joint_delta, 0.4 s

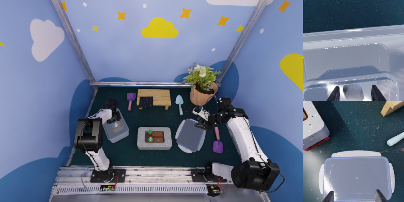R joints -6 72 68 -69 -32 -60, 259 -242 204, 30 48 -82, 85 -52 0, 47. L joints 1 102 61 -29 -7 -21, 375 330 31, 32 14 -94, 42 -91 1, 37. Camera -121 65 880, 63 -2 -78, -1 -100 2

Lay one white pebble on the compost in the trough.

R500500500500500500501 L502509498503501502485
